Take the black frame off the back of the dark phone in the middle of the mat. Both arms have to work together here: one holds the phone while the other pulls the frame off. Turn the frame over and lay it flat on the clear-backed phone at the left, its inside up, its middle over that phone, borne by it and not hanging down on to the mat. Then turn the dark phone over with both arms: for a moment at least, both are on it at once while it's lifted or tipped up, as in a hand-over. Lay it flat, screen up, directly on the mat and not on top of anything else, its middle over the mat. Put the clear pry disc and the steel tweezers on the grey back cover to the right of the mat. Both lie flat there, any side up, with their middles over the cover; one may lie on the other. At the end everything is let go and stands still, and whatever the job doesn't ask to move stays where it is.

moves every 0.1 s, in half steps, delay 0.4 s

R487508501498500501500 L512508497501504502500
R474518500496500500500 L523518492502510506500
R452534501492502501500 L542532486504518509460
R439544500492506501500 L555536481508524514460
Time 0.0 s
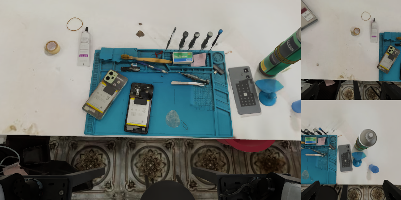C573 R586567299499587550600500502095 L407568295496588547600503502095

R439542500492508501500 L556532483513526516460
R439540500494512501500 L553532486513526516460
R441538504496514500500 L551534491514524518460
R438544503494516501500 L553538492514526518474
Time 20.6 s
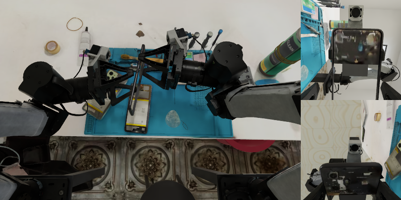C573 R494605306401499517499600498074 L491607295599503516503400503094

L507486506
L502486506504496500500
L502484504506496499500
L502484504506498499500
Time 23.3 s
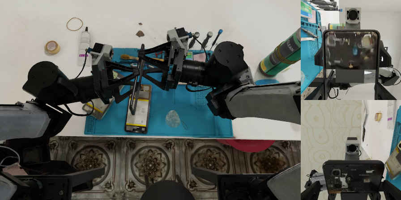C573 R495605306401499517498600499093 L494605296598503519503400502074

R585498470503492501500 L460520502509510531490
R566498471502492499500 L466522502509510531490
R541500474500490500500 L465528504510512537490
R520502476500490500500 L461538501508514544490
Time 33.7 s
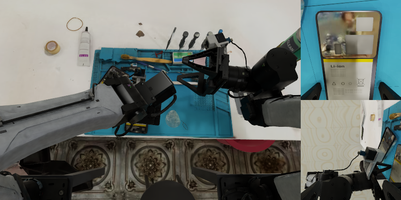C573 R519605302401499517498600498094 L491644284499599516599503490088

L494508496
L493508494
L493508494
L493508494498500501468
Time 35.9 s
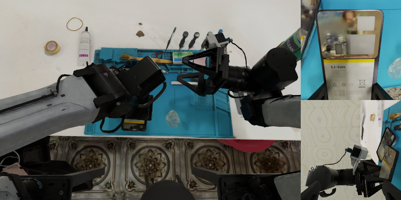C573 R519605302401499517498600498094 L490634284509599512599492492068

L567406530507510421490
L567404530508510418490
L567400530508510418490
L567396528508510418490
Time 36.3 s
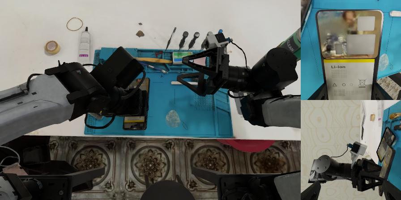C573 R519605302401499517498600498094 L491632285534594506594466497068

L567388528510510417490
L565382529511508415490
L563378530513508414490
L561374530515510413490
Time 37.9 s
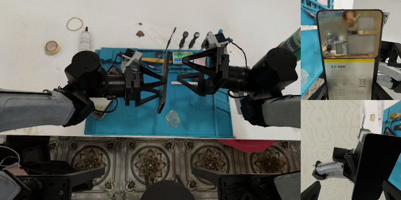C573 R519605302401499517498600498094 L509614295599515504514402513068

L503450501521506484490
L502458504519504488490
L502464506516502491490
L502476506510500493490
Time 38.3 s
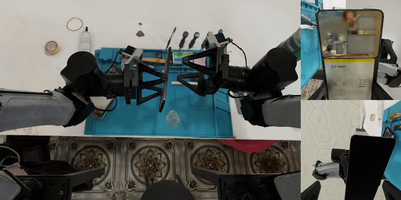C573 R519605302401499517498600498094 L509610294600509502509401510068

L502486504506498498490
L501494502
hold
hold
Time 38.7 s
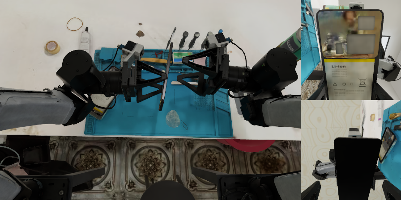C573 R519605302401499517498600498094 L509606294600504500504400503068

hold
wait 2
R494502501
R487502501
R477504503
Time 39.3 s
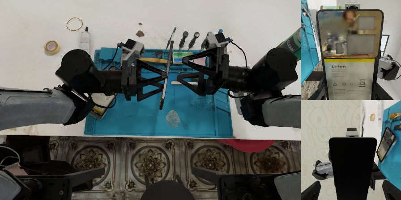C573 R519605302401499517498600498094 L510605295600503500503400502068

R468506507
R471508508
R476506515
R479502518
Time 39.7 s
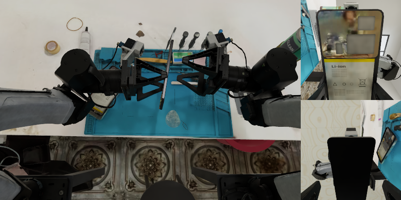C573 R519604302401498517498600498094 L509604295600503500503400501068

R477500517
R479500516
R479500516
R479500516
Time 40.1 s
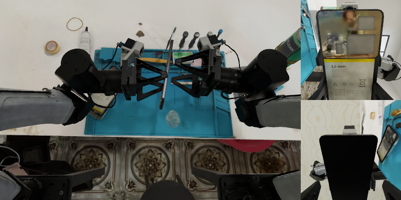C573 R515605302401499516498600498094 L509604295600503501503400501068

R480502513
R486504513
R490504513
R492502512
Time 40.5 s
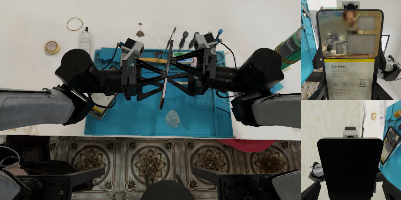C573 R512605302401499516498600498094 L509604295600503501503400501068

R492502512
R493504509
R493504509
R494504507497500499462
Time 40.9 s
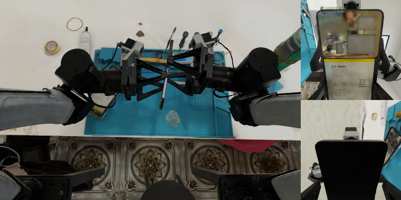C573 R511605303401498517498600499094 L509604295600503501503400501068

R497504503497500499462
R499504503497500499480
R499504503500500500489
R498504501500500500489
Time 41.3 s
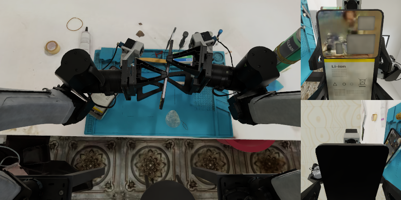C573 R510605304401498517498600499085 L509604295600503501503400501068

R500502500500500500489
hold
hold
hold
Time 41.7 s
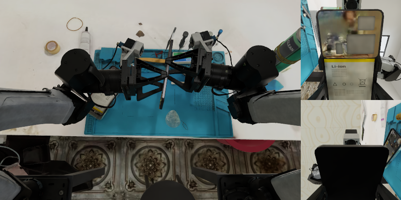C573 R510605304401498517498600499068 L509604295600503501503400502068

hold
L500500500500500500527
L500500500500500500527
L500500500500500500518
R501494497 L500506500
R500492496 L500508500
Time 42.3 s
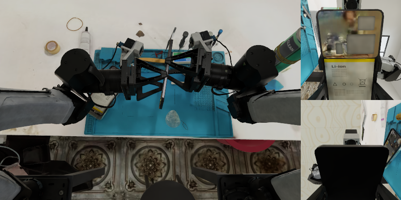C573 R510605304401498517498600499068 L509604295600503501503400501072

R500492496 L500508500
R500492496 L484508503
R500492496 L469508505
R499494498503500497490 L442506507496496502500
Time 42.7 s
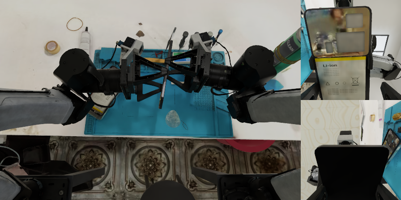C573 R510606305402499518499600497068 L509603295600502501502400500093

R499496498503500492490 L418504507496492502500
R497498499501500491490 L412500503498492501500
R495502498499498483490 L414494498500486500500
R493512499495498474490 L414494493500482500500
R492514501495500467490 L414494492498476501500
R493516503495500463490 L411492497500472500500
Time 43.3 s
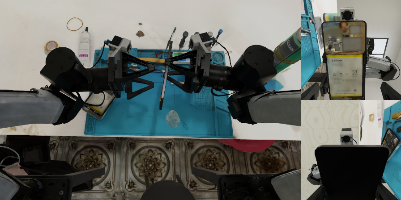C573 R510606304401501517501600498068 L500604298600503506503400501093

R496528500491500460490 L413494500498470501500
R497536497489500459490 L412498503498468501500
R499536494488500457490 L413500505496466500500
R499532492490498456490 L411506506494464501500
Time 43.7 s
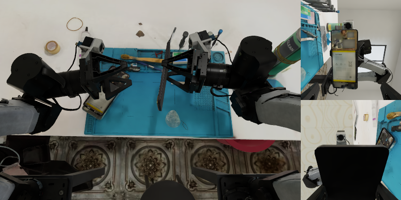C573 R509606304402512517511599498068 L486601298598502518502400501093

R501524491491498458490 L411508506490466502500
R501520491492498456490 L411508506489464500500
R502522488491498454490 L411510506487466501500
R502516488491498460490 L431520501485472500500
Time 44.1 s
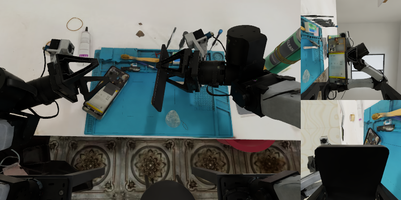C573 R507610304406531516530595495068 L472598298594500535501400497093

R502522488492498456490 L452524501484482498500
R503532486489500450490 L471530499484490498500
R495544483487500445490 L482530499484494498500
R492558482485500441490 L490526498486496497500
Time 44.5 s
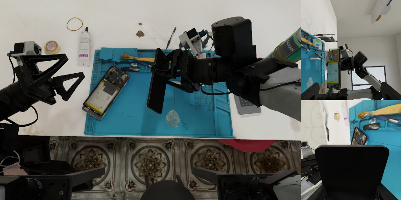C573 R506613303414550514549587494068 L457594299585499553502400495093

R493568479484502437490 L496524495487498499500
R498568479483502435490 L497522497488498498500
R498564481486504436490 L497522497488498498500
R501560482486506436490 L497522497488498498500
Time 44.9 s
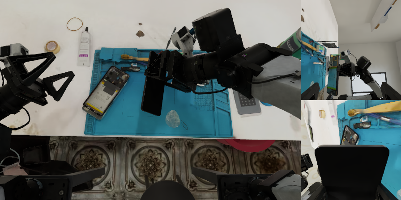C573 R503616302427567512567574495068 L452595300581500559502400497093

R505560481486508436490 L497520499488500498500
R507560480485508435490 L498514501493500499500
R510558478487508434490 L498508501
R512556477487508434490 L500506500
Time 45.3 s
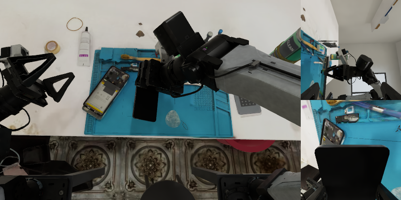C573 R498625299449586507586552495068 L452595300581500559502400498093

R524540479489508448490
R531536482490510456490
R535530485491510465490
R528530488491510469490
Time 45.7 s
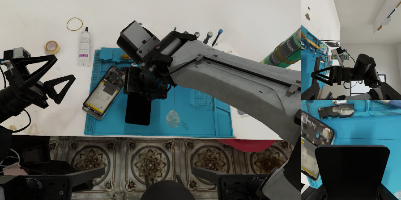C573 R493632298470595505595530495068 L452597300581502559502400502093

R523528488492508475490 L500496500
R524524485491506480490
R527522486492506482490
R526522489493506483490
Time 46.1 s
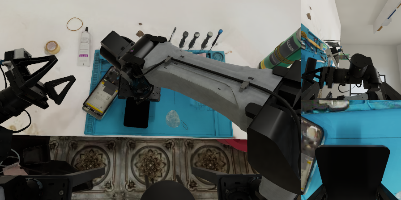C573 R491638297488599503599512494068 L452598300580503559501400503093

R525526487493506483490
R527526486493506483490
R526524484491504484490
R528522484491504484490
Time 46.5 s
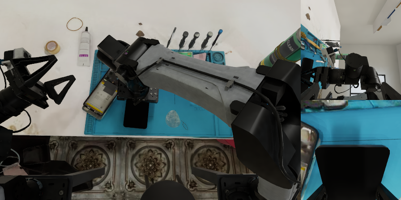C573 R491641296492600503599509494068 L452597300580502559501400502093

R530522483491504484490
R528520484491504484490
R530518483491504484490
R530518483491504484490
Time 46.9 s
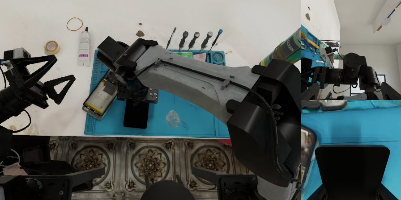C573 R491642297492600503599508493068 L452597300580502559501400502093

R530520483491504484490
R528518484491504484490
R524512485493504488490
R517502488494502492490
R512500493495502493490
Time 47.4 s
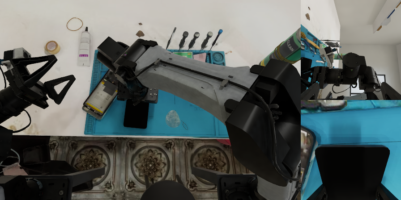C573 R491643297493600503599507493068 L452597300580502559501400502093

R505500496
R504500498
hold
R504500498499500498520
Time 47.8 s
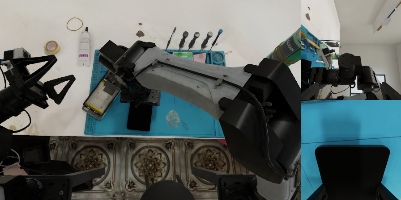C573 R494644295498600500600502492068 L452597300580502559501400502093

R502500499500500500520
R500500500500500500514
R487504501501500506500
R486504502501500508500
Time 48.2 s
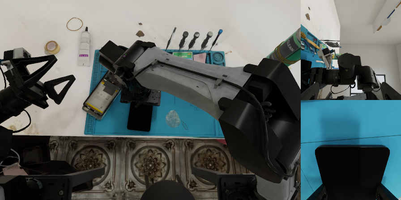C573 R494644295498600500600501491068 L452597300580502559501400502093

R487504501501500506500
R486496502501498506500
R486490504501500508500
R485462505501498508500
R483436505504498509500
R497420499504490509500
R523410488504484505500
R554424468503472503500
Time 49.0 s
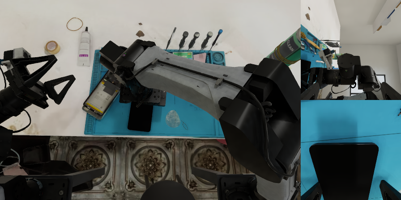C573 R496644294502600500600498491086 L452597300580502559501400502093

R575444457504464500500
R576466459504462498500
R563480470504462500500
R549484481506464504500
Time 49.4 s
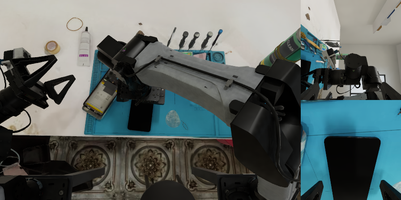C573 R495638293498600499600502494086 L452597300580502559501400502093

R546484486508470503500
R539478494509474505500
R530476500509478505500
R527478502509482505500
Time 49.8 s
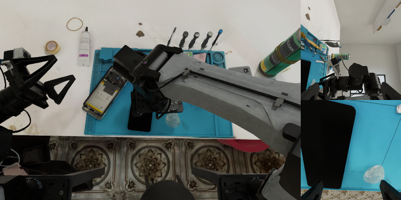C573 R506636284500600496599500511086 L452597300580502559501400502093

R525480502508484503500
R525480502508486503500
R521478504508488503500
R521478504508490503500
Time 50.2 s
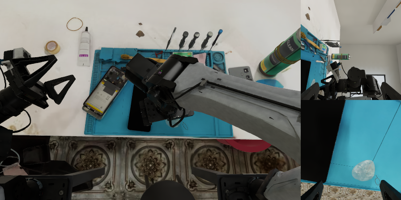C573 R512636281500600496597501523086 L452597300580502559501400502093

R521478504508490503500
R518480505508492503478
R515480509508494503478
R511478510508496503488
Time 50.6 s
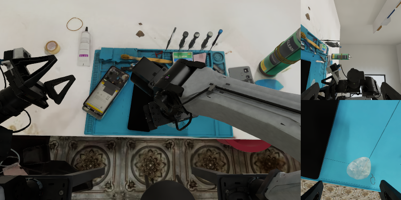C573 R515637279500600495596501529086 L452597300580502559501400502093

R509478511507498501500
R509478511507498501500
R509478511507500501500
R508480509
